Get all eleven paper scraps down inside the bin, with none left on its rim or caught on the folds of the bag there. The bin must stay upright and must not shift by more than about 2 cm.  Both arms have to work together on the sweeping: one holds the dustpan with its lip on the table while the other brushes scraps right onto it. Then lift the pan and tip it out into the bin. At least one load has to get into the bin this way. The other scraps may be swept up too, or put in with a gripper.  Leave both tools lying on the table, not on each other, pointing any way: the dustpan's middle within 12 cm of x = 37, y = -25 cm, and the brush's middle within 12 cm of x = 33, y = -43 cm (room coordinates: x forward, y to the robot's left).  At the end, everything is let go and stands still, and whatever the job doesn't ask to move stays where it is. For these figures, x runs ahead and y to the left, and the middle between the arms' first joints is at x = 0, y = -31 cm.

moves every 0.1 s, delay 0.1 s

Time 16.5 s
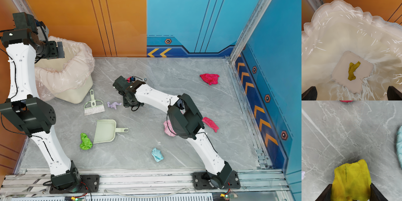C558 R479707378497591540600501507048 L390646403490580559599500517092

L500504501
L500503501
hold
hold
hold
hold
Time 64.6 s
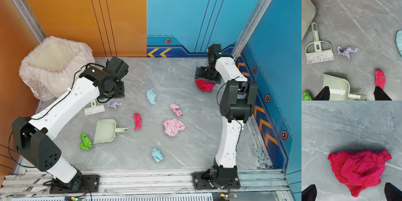C558 R579698408504595531597503476092 L460666363493589545599503510059

R507479502508518498500 L518529485500498500500
R507479502508518498500 L519529485500498500500
R508480502508518498500 L520528486500498500500
R508480502508518497500 L519530486500498500500
R508481501507518497500 L519534485499498501500
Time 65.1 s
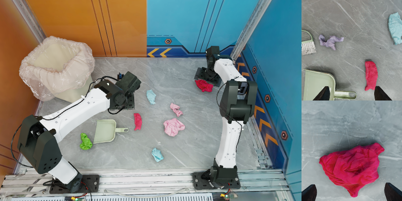C558 R581699406512595530591502458092 L470677356497590544600500506059

R508482502507518497500 L519538485498499502500
R507483501507518497500 L519540486497499502500
R507486501507518497500 L517540486497499503500
R507488501507516497500 L514536488498498502500
R506487502507514497500 L511531489498498502500
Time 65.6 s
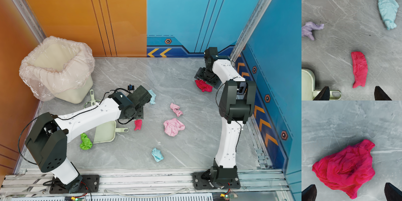C558 R582700405519594529581501442092 L480689350501591542600498501059

R506487503506512497500 L507527491498497502500
R505486503506511498500 L504524492498497503500
R504486504505508498500 L500520493498497504500
R504488504505507498500 L498519493497498504500
R503488503505506497500 L497519493497498504500
